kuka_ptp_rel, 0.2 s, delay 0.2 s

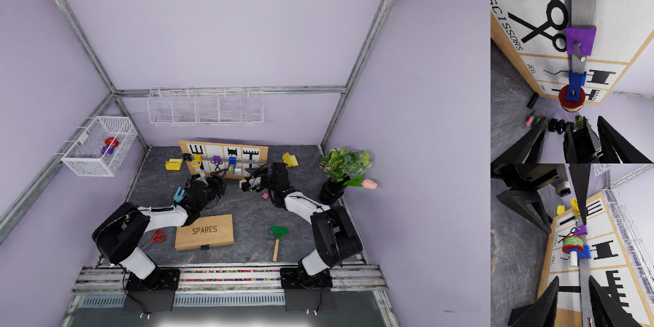R joints 20 89 47 23 -32 -76, 389 -74 188, 59 76 -28, 49 -6 87, 40. L joints -37 95 40 47 -6 -94, 383 26 179, 84 -53 -15, 17 -2 99, 68. Camera -120 -66 886, 63 0 -77, -1 -100 -1

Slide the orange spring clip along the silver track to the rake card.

R: PTP_REL {A1 0.16, A2 -1.52, A3 -1.10, A4 -2.21, A5 2.15, A6 5.83}
R: GRIP(77.6)
L: PTP_REL {A1 6.13, A2 -3.49, A3 -0.99, A4 -6.71, A5 8.73, A6 5.67}
L: GRIP(91.5)
